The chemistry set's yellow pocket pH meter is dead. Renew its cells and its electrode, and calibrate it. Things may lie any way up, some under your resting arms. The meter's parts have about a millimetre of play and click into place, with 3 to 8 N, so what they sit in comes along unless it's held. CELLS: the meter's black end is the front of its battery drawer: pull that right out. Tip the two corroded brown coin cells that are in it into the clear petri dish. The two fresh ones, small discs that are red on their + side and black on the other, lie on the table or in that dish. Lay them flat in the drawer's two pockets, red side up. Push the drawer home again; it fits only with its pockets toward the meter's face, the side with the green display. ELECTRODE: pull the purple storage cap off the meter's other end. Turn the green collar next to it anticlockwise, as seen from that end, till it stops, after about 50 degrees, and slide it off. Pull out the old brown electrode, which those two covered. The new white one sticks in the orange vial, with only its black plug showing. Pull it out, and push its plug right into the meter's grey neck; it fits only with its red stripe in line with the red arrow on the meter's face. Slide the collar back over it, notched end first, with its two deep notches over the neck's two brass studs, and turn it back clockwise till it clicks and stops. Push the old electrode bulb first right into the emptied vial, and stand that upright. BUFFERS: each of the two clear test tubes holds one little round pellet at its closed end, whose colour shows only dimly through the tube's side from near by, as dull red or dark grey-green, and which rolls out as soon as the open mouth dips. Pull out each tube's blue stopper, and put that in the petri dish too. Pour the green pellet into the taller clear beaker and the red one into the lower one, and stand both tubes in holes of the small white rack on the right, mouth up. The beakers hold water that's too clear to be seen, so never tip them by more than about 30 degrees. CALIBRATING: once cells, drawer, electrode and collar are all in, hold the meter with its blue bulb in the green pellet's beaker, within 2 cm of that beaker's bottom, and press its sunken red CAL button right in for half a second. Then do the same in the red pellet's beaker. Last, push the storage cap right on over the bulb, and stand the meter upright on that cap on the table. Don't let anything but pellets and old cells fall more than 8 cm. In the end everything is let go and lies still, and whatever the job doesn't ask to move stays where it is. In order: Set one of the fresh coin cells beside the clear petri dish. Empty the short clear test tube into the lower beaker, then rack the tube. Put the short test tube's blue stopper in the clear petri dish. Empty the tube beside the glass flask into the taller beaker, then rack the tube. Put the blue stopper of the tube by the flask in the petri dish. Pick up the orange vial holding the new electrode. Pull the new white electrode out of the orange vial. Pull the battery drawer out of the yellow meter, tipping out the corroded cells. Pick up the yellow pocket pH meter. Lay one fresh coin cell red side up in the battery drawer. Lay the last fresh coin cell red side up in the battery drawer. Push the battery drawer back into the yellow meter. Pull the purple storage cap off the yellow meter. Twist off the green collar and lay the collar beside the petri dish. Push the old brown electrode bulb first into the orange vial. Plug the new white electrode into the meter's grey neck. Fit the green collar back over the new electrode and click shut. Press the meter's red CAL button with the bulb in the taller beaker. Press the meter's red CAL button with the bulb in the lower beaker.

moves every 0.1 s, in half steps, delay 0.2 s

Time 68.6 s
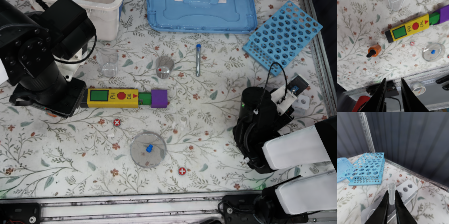C569 R595655323570522568570501428012 L464638300501600503595500469028

hold
hold
R500504500
R501506498
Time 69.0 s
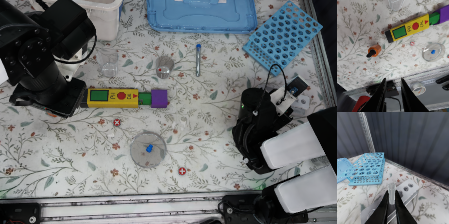C569 R595655323570521568570502428012 L464638300501600503595500469028

R501504498
hold
hold
hold
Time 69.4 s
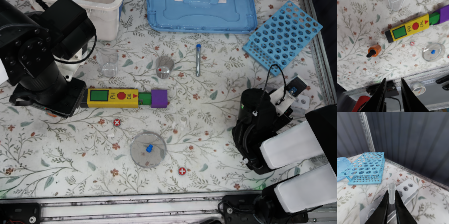C569 R595656323570521568570501428012 L464638300501600503595500469028

R500500500500500500523
R500500500500500500523
R500500500500500500518
hold
